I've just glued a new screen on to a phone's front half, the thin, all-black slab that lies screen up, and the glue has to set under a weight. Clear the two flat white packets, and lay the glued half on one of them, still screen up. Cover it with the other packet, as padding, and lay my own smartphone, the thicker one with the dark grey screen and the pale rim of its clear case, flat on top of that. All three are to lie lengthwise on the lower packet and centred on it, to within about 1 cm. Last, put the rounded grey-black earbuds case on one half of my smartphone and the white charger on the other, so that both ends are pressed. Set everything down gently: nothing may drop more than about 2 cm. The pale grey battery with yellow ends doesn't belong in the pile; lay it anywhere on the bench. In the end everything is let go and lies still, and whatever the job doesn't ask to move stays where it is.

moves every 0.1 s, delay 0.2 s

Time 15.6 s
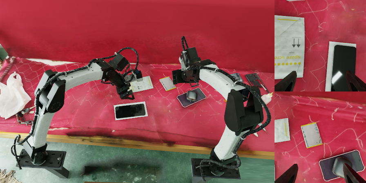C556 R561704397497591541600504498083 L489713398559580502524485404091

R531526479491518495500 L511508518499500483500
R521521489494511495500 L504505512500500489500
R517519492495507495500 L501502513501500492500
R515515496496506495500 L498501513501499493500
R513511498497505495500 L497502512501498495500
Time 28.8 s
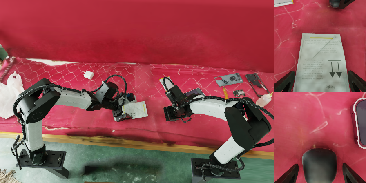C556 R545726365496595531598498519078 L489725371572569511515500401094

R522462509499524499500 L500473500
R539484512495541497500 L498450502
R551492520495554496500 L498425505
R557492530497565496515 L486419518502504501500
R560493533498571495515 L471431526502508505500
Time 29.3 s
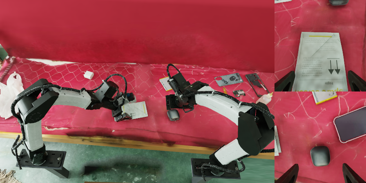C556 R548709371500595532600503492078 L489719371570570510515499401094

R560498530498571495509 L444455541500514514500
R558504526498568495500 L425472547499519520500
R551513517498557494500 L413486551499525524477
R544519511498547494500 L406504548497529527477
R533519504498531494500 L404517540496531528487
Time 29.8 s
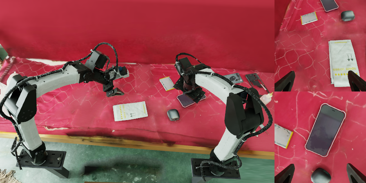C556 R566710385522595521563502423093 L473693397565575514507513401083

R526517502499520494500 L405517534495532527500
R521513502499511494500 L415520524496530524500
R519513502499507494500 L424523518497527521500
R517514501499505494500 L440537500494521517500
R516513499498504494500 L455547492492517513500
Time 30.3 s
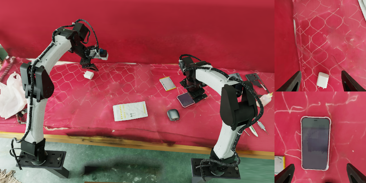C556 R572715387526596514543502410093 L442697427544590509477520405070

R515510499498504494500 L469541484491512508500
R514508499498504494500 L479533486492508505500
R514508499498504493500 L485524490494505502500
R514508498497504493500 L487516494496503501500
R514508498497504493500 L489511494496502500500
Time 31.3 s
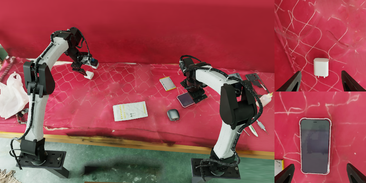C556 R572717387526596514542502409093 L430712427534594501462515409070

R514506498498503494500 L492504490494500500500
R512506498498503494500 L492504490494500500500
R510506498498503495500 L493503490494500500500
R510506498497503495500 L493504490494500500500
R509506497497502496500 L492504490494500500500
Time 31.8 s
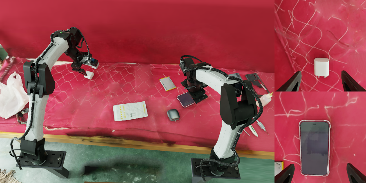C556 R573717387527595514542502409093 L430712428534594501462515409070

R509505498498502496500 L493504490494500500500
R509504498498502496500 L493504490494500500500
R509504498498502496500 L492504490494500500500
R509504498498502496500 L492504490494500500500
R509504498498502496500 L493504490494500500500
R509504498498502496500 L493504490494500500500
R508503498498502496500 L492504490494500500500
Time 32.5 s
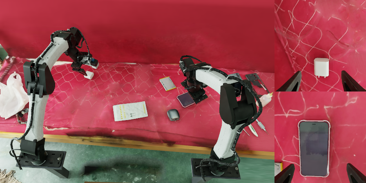C556 R574717387528595514542501409093 L430712428534594501462515409070

R506502498498502497500 L492504490494500500500
R503501497 L493504490494500500500
R502500497 L493504490494500500500
R502499497 L492504490494500500500
R502499497 L493504490494500500500
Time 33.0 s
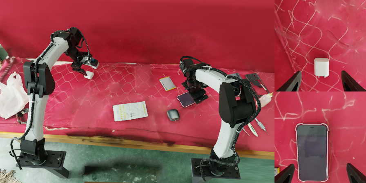C556 R575718387531594513540499408093 L430712428534594501462515409070

R501499498 L492504490494500500500
R501499497 L493504490494500500500
R501499497 L493504490494500500500
R501499497 L493504490494500500500
R501499497 L496504485494497501500
R501499498 L500504481494493501500
R501499497 L512500470495483502500
R501499498 L525484466500473502500
R501499498 L543471458504462503500
L555467455507453503500
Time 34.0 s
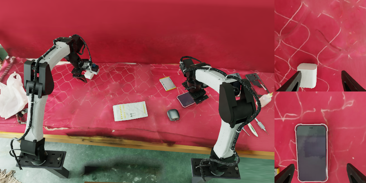C556 R575718387531594512540499408093 L430721417530595493473502404070

L562474449505441503500
L562482444502432503500
L563482440499424503500
L563478436498418503500
L563472430497414502500
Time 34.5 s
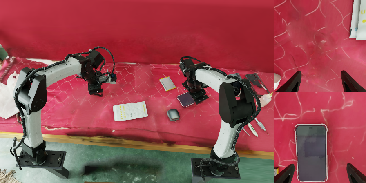C556 R576718387531594512540498408093 L455716391519598509525504403070

L565466422496410501500
L565478421496411501500
R499499502 L560502418493411502500
R499499502 L547520421490417504500
R499499502 L537527426490424506500
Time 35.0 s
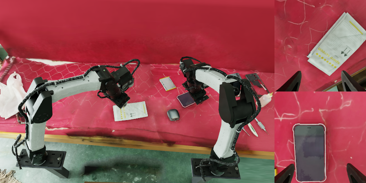C556 R576718386532594511540497408093 L481708370514598517583498444070

R499499502 L524526444493437505500
R499499502 L511523463497451504500
R499499502 L495523485499467505500
R499499502 L488524501501479505500
R499499502 L487526507501488505500
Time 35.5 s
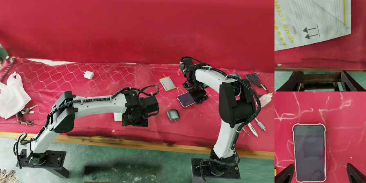C556 R576718386532594511539497408093 L495720348503599511600497502070

R499499502 L487531510501493505500
R499499502 L490525514502495504500
R499499502 L491520517502496504500
R499499502 L492512516502497503500
L492508514502498504500
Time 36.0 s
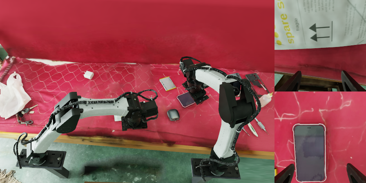C556 R576718387532594511539497408093 L493728349500599511599498510070

L491506510502498504500
L490506507502499505500
L491505506502499505500
L490505506501499505500
L490505506501499505500
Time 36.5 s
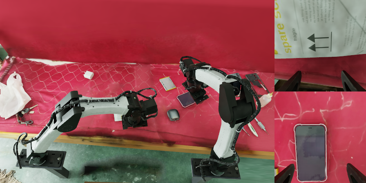C556 R576718387531594511539498408093 L494729351501599511599497512070

L490505506501499505500
L490505506501499505500
L490505506501499505500
L491504505501499505500
L493501503501500504500
L494499500501500503500
L494499500
L494499500
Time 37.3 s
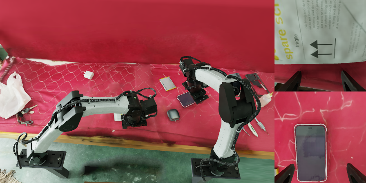C556 R576719387532594511539497408093 L493730353499599512599499513070

R500504503 L494498501
R499509506 L494497503
R497517511500499500500 L494496507
R496522517 L494496509
R496524520503498501500 L495496512
R496523520504498501500 L496496514
R497518516505498502500 L497496514
R498515512504498501500 L497496513
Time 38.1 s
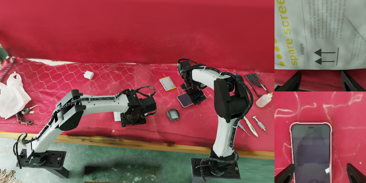C556 R575727390532594508539495408093 L491730357498599513599500515070

R499514508503498501500 L497496509
R500514504 L498496506
R501511502 L499496503
R501509500 L500496501
R502509498500498500470 L500496500
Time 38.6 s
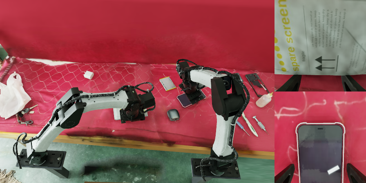C556 R574729393531594512539498408093 L490730360498599513599500514070

R502508497499498500470 L500496499
R502508497499498500483 L501493494
R502508497499498500486 L501490489
R502497497499498500486 L502469488
R502487497499498500486 L501449488
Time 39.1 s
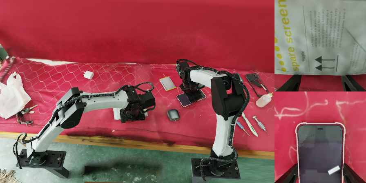C556 R574730393531594512539499408078 L490730360498599513599501514070

R502463497 L502429490
R502439497 L499421490
R497435499501494501490 L487441496500506502500
R493440497502489501490 L476467501499512505500
R485459490501480501490 L461490512500524509500
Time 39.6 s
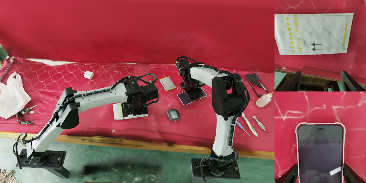C556 R574721395532594511540497408078 L495708361503599515599495513070

R479475489500473500490 L456488526502533506500
R465483490501462500490 L453477545505545500500
R457487490502455501490 L457470558508554493500
R449488494504446503490 L456471567510565490500
R443486498505441505490 L456475571511572490500
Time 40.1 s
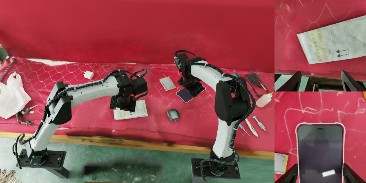C556 R566714390530594516565492425078 L474712371493599511597510478070

R436485500506434506490 L457476573510579489500
R430485501506430507490 L457474574510584488500
R425485501507426508490 L457463573510587486500
R422484500507423509490 L453451574510589484500
R421478499507422510490 L456448572510587483500
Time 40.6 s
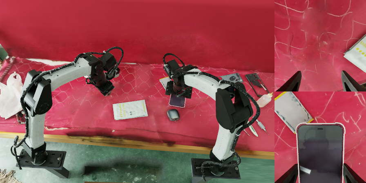C556 R547715387511596527599491490078 L450710397506599512560506420070

R420473498506422511490 L457457567508585484500
R420470500506424512490 L461491546503576488500
R420472500505426512490 L466518527498568490500
R428482493503431510490 L479534504495552492500
R435489486501435508490 L494535488495536492500
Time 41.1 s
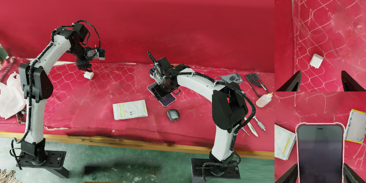C556 R523709388482595525573496569078 L432701428526596511491514401070

R444496484499443508490 L506520481496523492500
R451499484499450509490 L513507488500515491500
R459504485499460509490 L513493500505509490500
R465507485499468509490 L514489502505506490500
R470505485499477510490 L513484502505504491500
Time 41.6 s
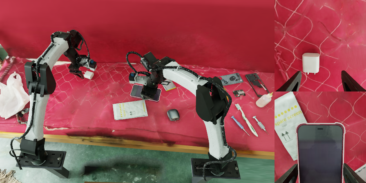C556 R506713386472596506516499599078 L425717424526596493464503407070

R472501487499484511490 L513481502505503491500
R475497488500489511490 L512481501504502491500
R476498489499492510490 L512480500504502492500
R478498490499494510490 L512480500504502492500
R480499492499494510490 L512480500504502492500
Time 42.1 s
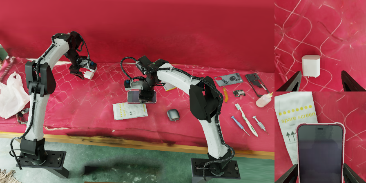C556 R503716384471596502505500600078 L425718425527596494463505407070

R481498493499495510490 L512479500504502492500
R482497494499495510490 L512479500504502492500
R482497494499495510490 L512479500504502492500
R482497494499495510490 L512479500504502492500
R482497494499495510490 L512479500504502492500
R482497494499495510490 L512479500504502492500
R482496494499495510490 L512479500503502492500
R483497494499495510490 L510479500503501493500
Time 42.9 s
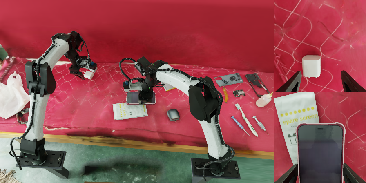C556 R502717383471596502504500600078 L426718425528596494462505407070

R482497493499495510490 L508480500503501494500
R483496493499495510490 L507482500503501495500
R482495494499495510490 L506483500503501496500
R482495494499495510490 L506484500503500496500
R482494494499495510490 L505485500503500496500
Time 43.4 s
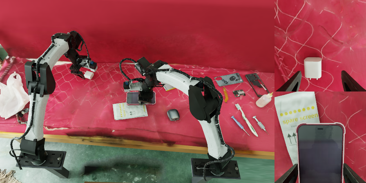C556 R502717383471596501504500600078 L427717425531595494462507408070

R482494494499495510490 L505486500502500496500
R482494494499495510490 L505487501502500496500
R482494494499495510490 L505488501502500496500
R482494494499495510490 L505488501502500497500
R484495495499495509490 L505488501502500497500
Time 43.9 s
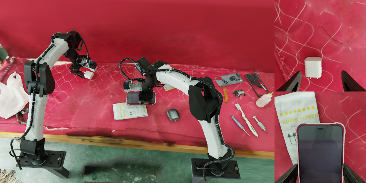C556 R502717383471596501504500600078 L427716425531595494462507408070

R487495495499496508490 L505488501502500497500
R491495497499498506490 L505488501502500497500
R494496498499498504490 L505488501502500497500
R495495498500499504490 L504488501502500497500
R495495498500499503490 L504489501502500497500
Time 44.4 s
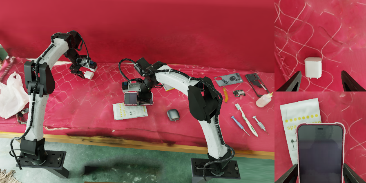C556 R499717382466594500501501600078 L427716425532595495462508408070

R496495498500499503490 L503490501
R496494498500499503490 L502493501
R496494499499499503490 L501495501
R496494499499499503490 L501496501
R496494499500499503490 L501496501
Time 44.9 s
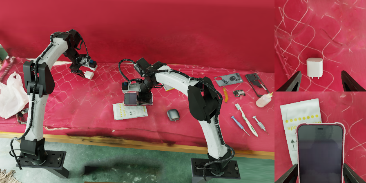C556 R498717382466594500501500600078 L428714425534594495462509408070

R494495496499498503490 L501496501
R492496494499497503490 L501496501
R486499488499495504490 L500502504
R481501482499493504490 L499508507
R477504478499491504490 L498520513
R476505476499490504490 L496532518
R478505479499491504490 L495542519
R481507482498493503490 L495553516497499501500
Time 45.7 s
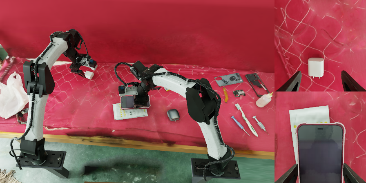C556 R493718376465594497493500600078 L428713427535594498462512408070

R487506489498495503490 L497552510496499501500
R491506493498497502490 L498545506497500501500
R495507497499498502490 L499538504
R496509498499499503490 L498540500496500501500
R496512498499499502490 L498537498495500501500
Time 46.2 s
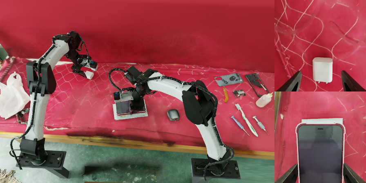C556 R488720372464593495487500599078 L428721431535594500463514408070

R496513498 L497535497495500502500
R495508499499499503490 L497533496494500502500
R496505499499499503490 L497533495494500502500
R496503499499499502517 L497533494493500502460
R496501499499499502517 L497533494493500502460
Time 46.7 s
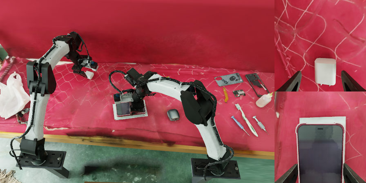C556 R488724371464593495487500599078 L428723432535594502463516408070

R496501499498499502514 L497533494493500502478
R497501498 L497533494493500502500
R498501498 L497533494493500502500
R498501498 L497532494494500502500
R498502498 L497531494494500502500
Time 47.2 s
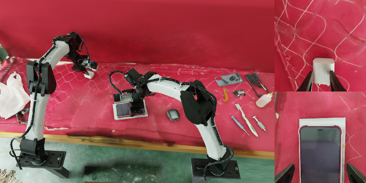C556 R488724371463593495487500599093 L428723432536593501463515408030

R499501499 L497531494494500503500
L497531494494500503500
R499490500 L496520493494500503500
R500480500 L496508491494500503500
R502467500500501500500 L495483489494500503500
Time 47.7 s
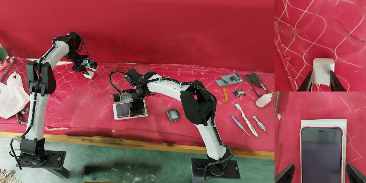C556 R487723371462592494486501599093 L428723432536593501463515408030

R506459497499502499500 L495458486494500503500
R521463492498512498500 L505452479494497503500
R534465491498522498500 L515459468493495503500
R556472487499538497500 L532483444488490504500
R569477491501551497500 L550486433490486504500
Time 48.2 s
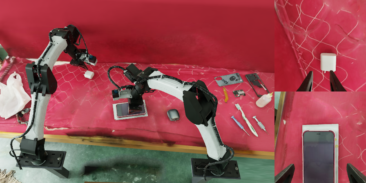C556 R491714368462593495494503600093 L429712429536593499465512407030

R579483497503563497493 L567482425496481503500
R583485505505572497493 L577477432503476501500
R584487508506575497495 L578481433505472501500
R584489507506576497500 L578487436504469500500
R578491507505570498500 L571494443503469500500
